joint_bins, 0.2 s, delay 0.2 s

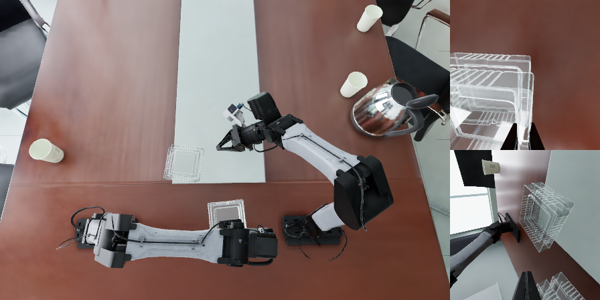R joints 32 96 62 -26 -56 37, 243 -38 147, -19 86 -47, 8 -47 -88, 2. L joints -95 124 109 -75 -3 -11, -26 -68 84, 6 0 -100, -99 -10 -6, 12. Camera 4 -40 874, 30 -2 -95, -1 -100 1

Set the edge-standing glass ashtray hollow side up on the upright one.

128 128 128 128 128 128 5 128 127 127 129 129 129 0
